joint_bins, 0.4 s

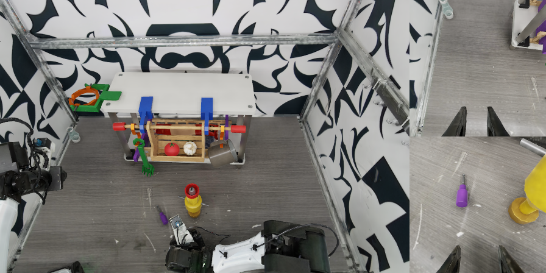R joints 81 90 33 2 40 39, 153 -1 46, 69 35 -63, 47 -88 3, 45. L joints 17 61 67 -59 8 11, 273 365 239, 60 5 -80, 8 -100 0, 25. Camera -110 -83 889, 63 0 -77, -1 -100 -1

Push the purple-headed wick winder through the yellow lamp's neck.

121 146 131 157 119 111 122 129 127 127 129 128 128 66
